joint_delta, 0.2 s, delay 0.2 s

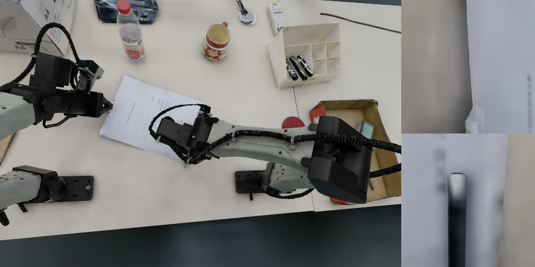R joints 69 93 50 -46 10 84, 120 -83 18, 16 -6 -99, -27 -96 1, 29. L joints -14 77 32 -23 25 -7, 238 177 40, 24 -50 -83, -26 -86 44, 9. Camera -4 -2 700, 23 -15 -96, -4 -99 14

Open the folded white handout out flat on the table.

R500500500500500499499 L500512493505515510491
